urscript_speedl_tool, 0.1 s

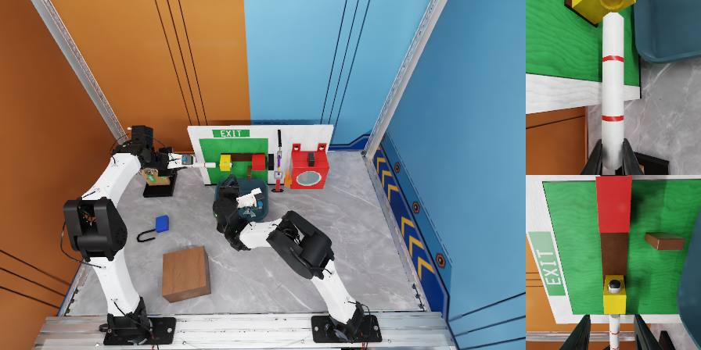R -116 700 557, 4 1 100, -1 100 0, 40. L -305 698 633, 49 72 49, -2 57 -82, 18. Camera 888, -1 77 64, 100 1 0

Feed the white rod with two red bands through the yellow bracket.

speedl(in_tool([0.004, -0.006, -0.003, 0.02, 0.04, 0.05]), a=5) # right
rq_move(149) # right
speedl(in_tool([0.018, 0.009, 0.005, -0.04, -0.04, -0.08]), a=5) # left
rq_move(215) # left
